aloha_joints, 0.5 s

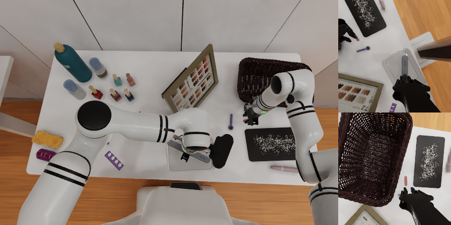R joints 45 101 -89 -53 36 91 91, 384 -281 50, 0 0 -100, -99 -17 0, 23. L joints -96 -109 -28 -71 95 -72 24, 241 -40 90, 0 0 -100, -91 41 0, 20. Camera 145 4 850, 31 4 -95, 3 -100 -3
[-1.678, -1.909, -0.494, -1.247, 1.661, -1.255, 0.413, 0.33, 0.782, 1.762, -1.557, -0.931, 0.630, 1.590, 1.594, 0.37]

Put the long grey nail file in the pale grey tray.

[-1.606, -2.088, -0.406, -1.033, 1.728, -1.133, 0.494, 0.00, 0.782, 1.762, -1.557, -0.931, 0.630, 1.590, 1.594, 0.36]
